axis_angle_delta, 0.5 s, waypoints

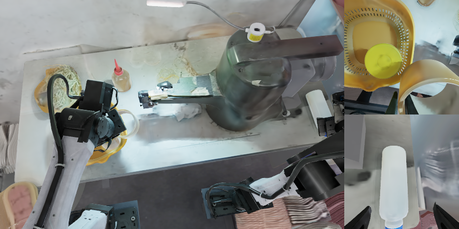R 206 -586 87, 64 -31 -70, -6 -93 36, 86. L 247 148 178, 28 -5 -96, 32 -94 14, 8. Camera -18 17 874, 38 -7 -92, -16 -99 1

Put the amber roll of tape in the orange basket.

right position: 0.0 0.0 0.0
left position: 6.3 11.2 0.6; rotation: 0.59 -0.06 -0.81 8.4; gripper: 0.0
